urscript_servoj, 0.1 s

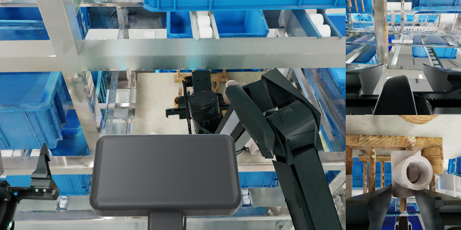R joints 24 143 63 53 18 8, 516 -81 38, 90 8 -42, -8 100 0, 34. L joints -1 1 0 -3 2 -1, 243 246 257, 100 -7 -7, 7 100 -2, 84. Camera -47 -7 799, 55 -1 -83, -2 -100 0
servoj([0.4243, 2.4928, 1.1063, 0.9242, 0.3220, 0.1364]) # right
rq_move(152) # right
servoj([-0.0234, 0.0144, -0.0005, -0.0598, 0.0349, -0.0193]) # left
rq_move(0) # left

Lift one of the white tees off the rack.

servoj([0.4229, 2.5313, 1.1195, 0.9689, 0.3214, 0.1338]) # right
rq_move(113) # right
